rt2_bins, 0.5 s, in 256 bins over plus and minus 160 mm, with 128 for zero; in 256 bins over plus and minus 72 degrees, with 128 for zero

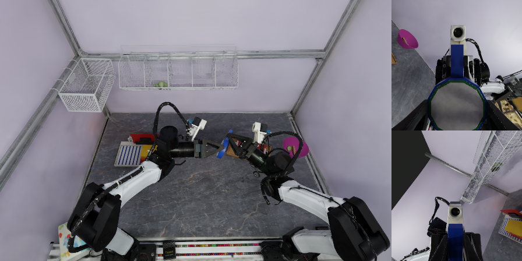R 317 -76 329, 56 77 31, 49 0 -87, 15. L 281 -32 309, 3 -100 0, -50 -1 86, 70. Camera -118 63 894, 64 -2 -77, -2 -100 1

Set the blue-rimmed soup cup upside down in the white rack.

0 127 128 129 128 128 129 172 128 128 128 128 129 128 94
